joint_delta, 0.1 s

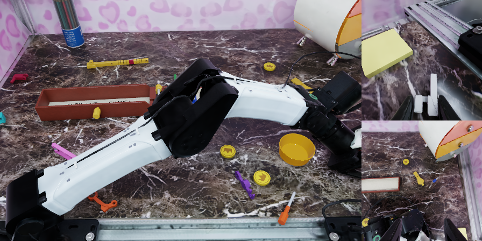R joints -1 55 79 -68 -1 0, 243 -303 323, 70 0 -72, 0 -100 0, 49. L joints -69 162 135 -17 45 35, 132 -347 13, -47 -73 -50, -84 54 0, 32. Camera -219 45 540, 70 1 -72, 0 -100 -2

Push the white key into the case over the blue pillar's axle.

R500500500500500500499 L501505513489504506489
